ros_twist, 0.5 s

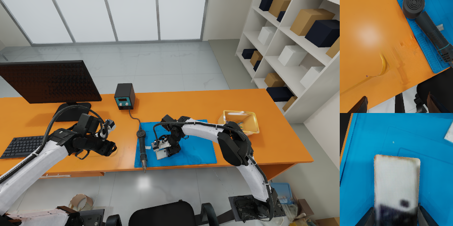R 306 -12 17, -11 35 -93, 96 27 -1, 49. L 289 267 159, 36 -21 -91, -50 -87 0, 68. Camera -78 -3 806, 64 -4 -76, -8 -100 -1

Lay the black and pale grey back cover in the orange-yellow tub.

right_twist: {linear: {x: 0.013, y: 0.009, z: 0.070}, angular: {x: 0.07, y: -0.07, z: 0.00}}
right_gripper: {position: 0.007}
left_twist: {linear: {x: 0.000, y: 0.000, z: 0.000}, angular: {x: 0.00, y: 0.00, z: 0.00}}
left_gripper: {position: 0.068}
